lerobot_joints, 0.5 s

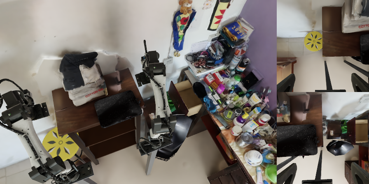R joints -14 78 98 -84 -5 -10, 276 -302 820, 45 -2 -89, -4 -100 0, 94. L joints 13 76 99 -84 7 12, 273 295 832, 49 -1 -87, -1 -100 0, 94. Camera -297 -27 1678, 50 -20 -84, -36 -93 0
{"right_j1.pos": -13.9, "right_j2.pos": 77.7, "right_j3.pos": 97.7, "right_j4.pos": -83.6, "right_j5.pos": -5.1, "right_j6.pos": -10.5, "right_grip.pos": 100, "left_j1.pos": 13.4, "left_j2.pos": 76.4, "left_j3.pos": 99.0, "left_j4.pos": -84.1, "left_j5.pos": 7.0, "left_j6.pos": 12.3, "left_grip.pos": 100}

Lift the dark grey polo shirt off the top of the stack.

{"right_j1.pos": -24.3, "right_j2.pos": 74.8, "right_j3.pos": 79.8, "right_j4.pos": -68.2, "right_j5.pos": -4.3, "right_j6.pos": -22.4, "right_grip.pos": 75, "left_j1.pos": 4.4, "left_j2.pos": 67.7, "left_j3.pos": 84.8, "left_j4.pos": -69.3, "left_j5.pos": 0.3, "left_j6.pos": 14.4, "left_grip.pos": 85}
